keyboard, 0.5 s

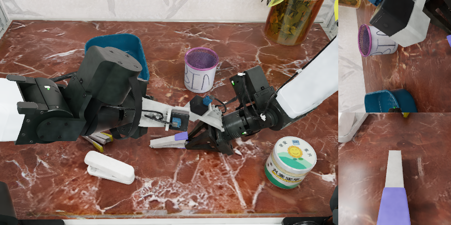R 61 553 380, -84 55 -4, -2 4 100, 17. L -25 420 386, 47 56 68, -13 81 -58, 0. Camera 571, 2 76 65, 100 -2 0

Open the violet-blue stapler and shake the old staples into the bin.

R> d1 r38 w10 k17 e6 j1 x17
